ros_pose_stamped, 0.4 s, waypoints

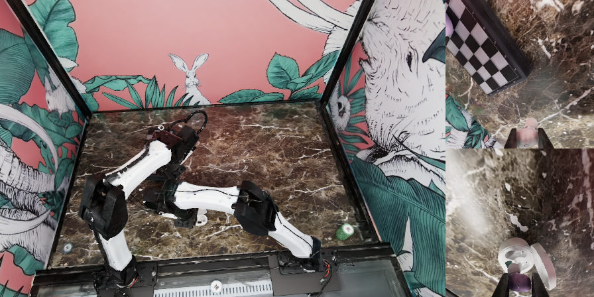R 171 79 58, 13 -19 -97, 97 -19 16, 19. L 322 166 140, 25 32 -91, -68 -61 -40, 19. Camera -166 -9 986, 56 -4 -83, -7 -100 -1
right_pose: {position: {x: 0.1714, y: 0.0786, z: 0.0581}, orientation: {x: 0.773, y: 0.624, z: -0.011, w: 0.115}}
right_gripper: {position: 0.0192}
left_pose: {position: {x: 0.3218, y: 0.1664, z: 0.1396}, orientation: {x: -0.897, y: 0.391, z: -0.050, w: 0.201}}
left_gripper: {position: 0.0191}

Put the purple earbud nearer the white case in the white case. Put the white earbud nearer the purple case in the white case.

right_pose: {position: {x: 0.1670, y: 0.0799, z: 0.0558}, orientation: {x: 0.749, y: 0.655, z: -0.038, w: 0.090}}
right_gripper: {position: 0.0146}
left_pose: {position: {x: 0.3244, y: 0.1602, z: 0.1362}, orientation: {x: -0.888, y: 0.423, z: -0.026, w: 0.180}}
left_gripper: {position: 0.0147}
